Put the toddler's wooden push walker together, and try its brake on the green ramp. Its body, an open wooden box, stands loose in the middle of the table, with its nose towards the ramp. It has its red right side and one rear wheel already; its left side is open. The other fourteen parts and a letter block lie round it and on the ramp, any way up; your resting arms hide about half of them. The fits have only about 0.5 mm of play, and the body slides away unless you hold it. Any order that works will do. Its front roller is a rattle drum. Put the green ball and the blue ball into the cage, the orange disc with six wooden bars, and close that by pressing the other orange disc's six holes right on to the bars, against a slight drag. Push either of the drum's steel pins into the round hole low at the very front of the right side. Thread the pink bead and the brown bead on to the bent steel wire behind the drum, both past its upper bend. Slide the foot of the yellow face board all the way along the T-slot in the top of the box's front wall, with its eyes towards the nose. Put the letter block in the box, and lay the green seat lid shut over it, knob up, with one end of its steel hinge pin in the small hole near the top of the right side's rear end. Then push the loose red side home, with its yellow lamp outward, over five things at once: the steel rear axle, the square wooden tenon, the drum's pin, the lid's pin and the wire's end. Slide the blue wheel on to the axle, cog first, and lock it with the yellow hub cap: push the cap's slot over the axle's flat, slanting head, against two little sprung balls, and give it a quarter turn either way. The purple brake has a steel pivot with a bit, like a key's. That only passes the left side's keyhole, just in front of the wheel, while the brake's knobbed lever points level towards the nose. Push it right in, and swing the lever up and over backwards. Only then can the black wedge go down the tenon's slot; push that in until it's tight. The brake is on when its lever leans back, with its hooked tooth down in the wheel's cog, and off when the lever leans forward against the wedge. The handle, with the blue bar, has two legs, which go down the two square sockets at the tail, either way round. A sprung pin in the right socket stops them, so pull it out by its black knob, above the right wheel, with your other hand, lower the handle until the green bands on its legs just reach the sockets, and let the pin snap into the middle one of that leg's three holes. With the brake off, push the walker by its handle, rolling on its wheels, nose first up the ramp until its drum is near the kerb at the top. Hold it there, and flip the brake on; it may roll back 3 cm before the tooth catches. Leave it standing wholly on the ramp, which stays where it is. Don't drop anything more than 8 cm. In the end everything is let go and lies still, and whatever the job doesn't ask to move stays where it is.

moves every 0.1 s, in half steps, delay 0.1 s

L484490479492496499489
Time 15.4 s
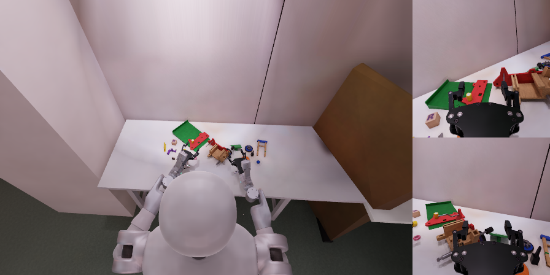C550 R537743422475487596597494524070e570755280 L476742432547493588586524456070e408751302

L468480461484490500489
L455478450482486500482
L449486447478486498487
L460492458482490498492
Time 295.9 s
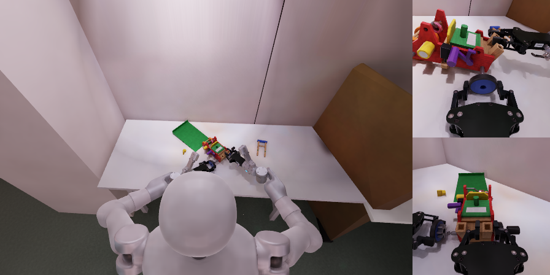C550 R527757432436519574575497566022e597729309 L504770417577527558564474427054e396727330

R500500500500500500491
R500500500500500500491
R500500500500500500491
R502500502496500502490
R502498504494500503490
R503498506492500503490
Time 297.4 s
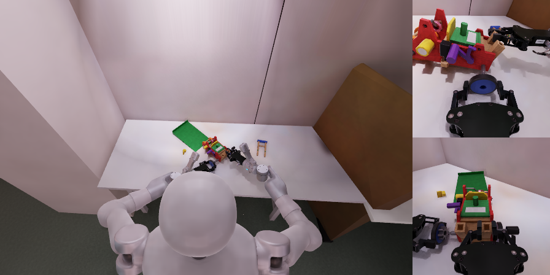C550 R527757433435522573575502566018e597729311 L505770417577527558564474428054e397727330

L504500504
L509500507
L513498509
L511498511
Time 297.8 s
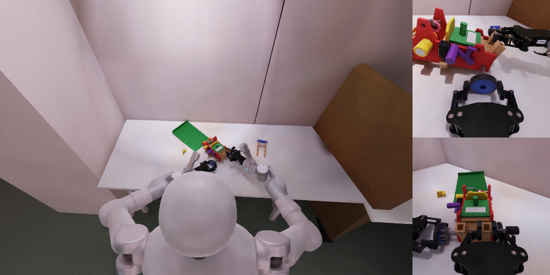C550 R527757433435522573575502566018e597729311 L506770418577527558564474428054e398727331

L513498511
R496500498 L513498513
R494498497 L515498515
L514498515
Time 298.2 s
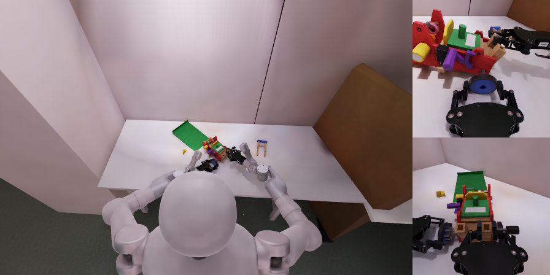C550 R528757433436522573575502566018e597729311 L509770420577527558564474427054e400728332

L511498511
L509498509
L509498511
L511498511
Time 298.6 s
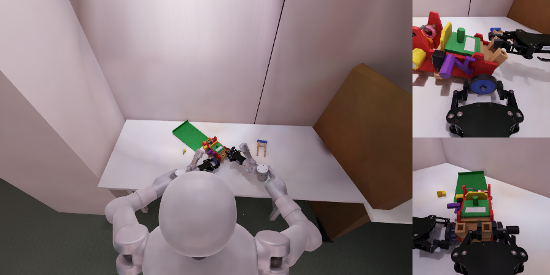C550 R527757433435522573575502566018e597729311 L511770422577527558564474427054e403728334

L507498507
L500498502
L498498498
hold
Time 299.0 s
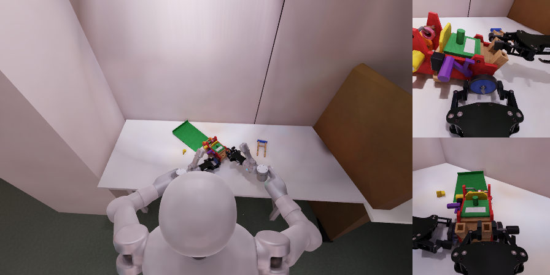C550 R527757433436522573575502566018e597729311 L512771423577527558564474427054e404728334

hold
hold
hold
L500498500502502500514
L500498500502502500507
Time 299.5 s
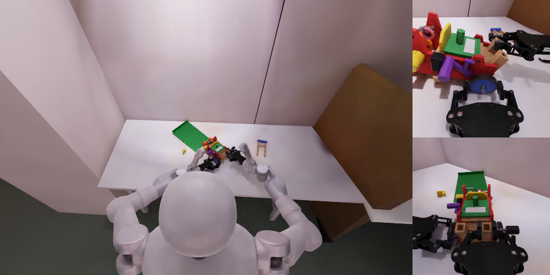C550 R527757433435522573575502566018e597729311 L512770423577526558564474427055e404728334

hold
hold
hold
hold
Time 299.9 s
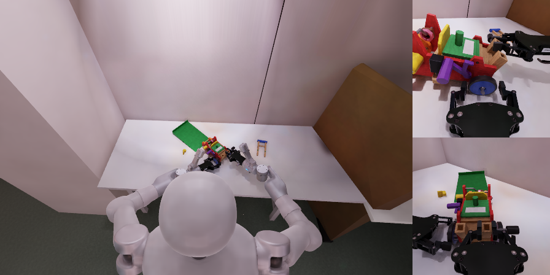C550 R527757433435522573575502566018e597729311 L512770423577526558563475427061e403728334

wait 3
L481494486
L461488472
L442492482498490504495
L433494496497482508495
L432496507499478510495
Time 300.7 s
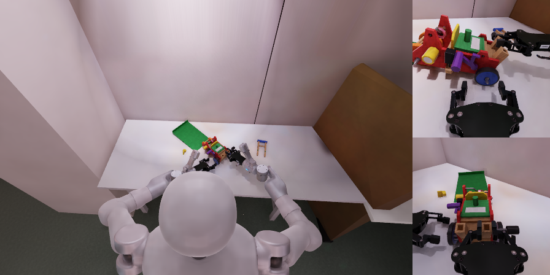C550 R527757433435522573575502566018e597729311 L503768420574528561567476430059e396726331

L429496515499476512495
L445500511499482510495
L443498514499482508495
L435500516499478510495
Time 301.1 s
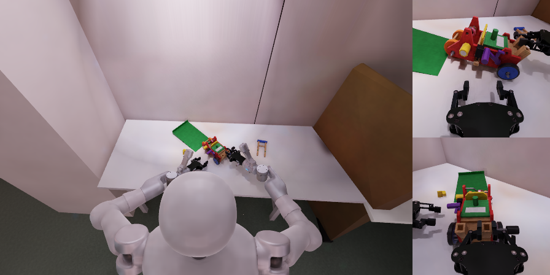C550 R527757433435522573575502566018e597729311 L489768424561534572579482441053e390723327

L439498514499480510495
L441498514497480510495
L433498517499478512495e486502483
L439496516499480510495e488504485
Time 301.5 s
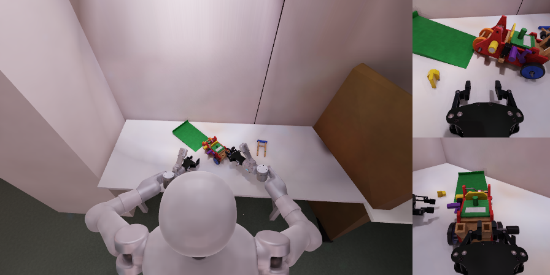C550 R527757433435522573575502566018e597729311 L476768428546539580588488455046e387722325

L447502511499482508495
L453500511499484508495
L461500508499486508495
L469498507499488506495
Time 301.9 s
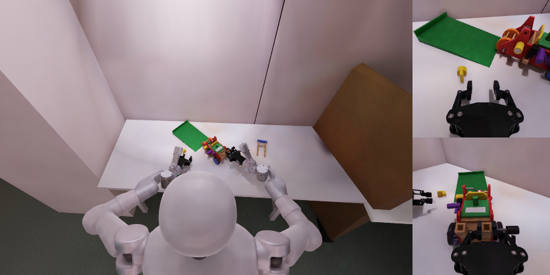C550 R527757433435522573575502566018e597729311 L464768431532542585594495467040e385722323

L478498504498492504495
L482496504500494502495
L484496506500494502495
L486498503500494502495
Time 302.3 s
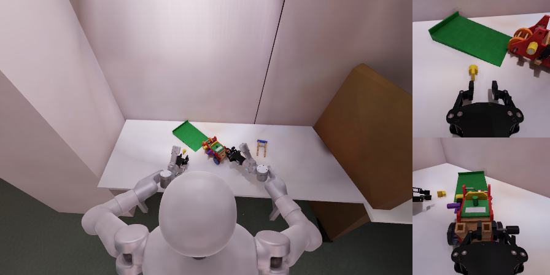C550 R527757433435522573575502566018e597729311 L459767432526543587596497473034e385721323

L488498503500496502495
L488498503500496502495
L486500503500494504500
L490500503
